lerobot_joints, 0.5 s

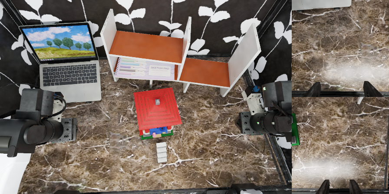R joints 1 66 78 -80 0 1, 231 -298 250, 37 0 -93, 0 -100 0, 31. L joints -5 66 77 -80 -3 -5, 227 294 250, 37 0 -93, 1 -100 0, 64. Camera 22 40 818, 49 -2 -87, -3 -100 1
{"right_j1.pos": 0.8, "right_j2.pos": 66.1, "right_j3.pos": 77.7, "right_j4.pos": -79.9, "right_j5.pos": -0.5, "right_j6.pos": 0.5, "right_grip.pos": 32, "left_j1.pos": -5.3, "left_j2.pos": 65.6, "left_j3.pos": 77.1, "left_j4.pos": -80.0, "left_j5.pos": -2.7, "left_j6.pos": -4.6, "left_grip.pos": 66}

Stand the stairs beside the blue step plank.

{"done": true}
